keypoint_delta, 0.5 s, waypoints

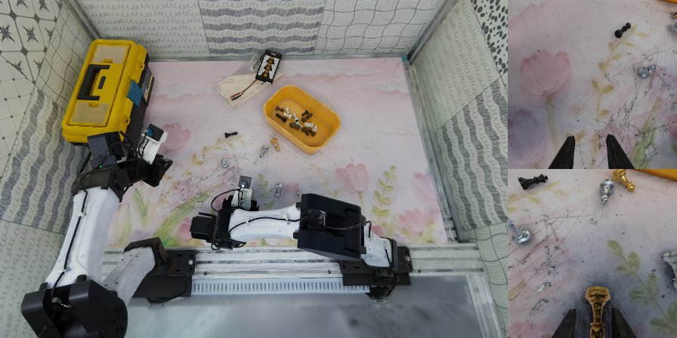R -38 808 220, 15 67 72, 97 2 -23, 30. L -265 707 299, 32 78 55, 87 -1 -49, 27. Camera 838, -1 93 36, 100 2 0

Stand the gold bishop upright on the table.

R501514500510501498501497500 L500500500504500498496500503
